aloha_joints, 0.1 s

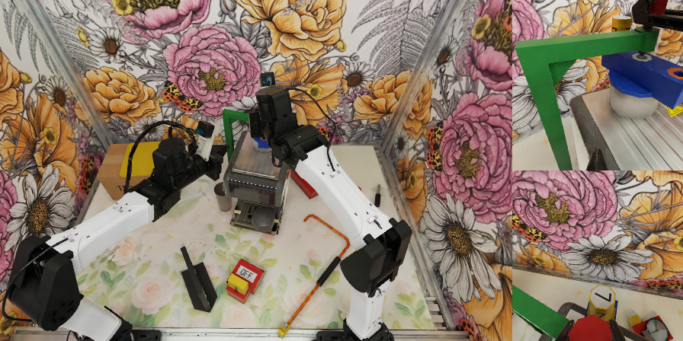R joints 33 106 118 -36 21 9, 477 -66 395, 91 16 -39, 17 -98 0, 26. L joints -28 89 68 10 10 2, 423 43 315, 77 -61 -18, -62 -78 0, 0. Camera -124 -52 883, 64 1 -77, 1 -100 -1
[-0.486, 1.559, 1.182, 0.176, 0.170, 0.031, 0.00, 0.580, 1.857, 2.052, -0.628, 0.358, 0.159, 0.27]

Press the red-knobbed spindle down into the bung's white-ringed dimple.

[-0.486, 1.559, 1.182, 0.176, 0.170, 0.031, 0.00, 0.579, 1.864, 2.067, -0.678, 0.353, 0.168, 0.16]
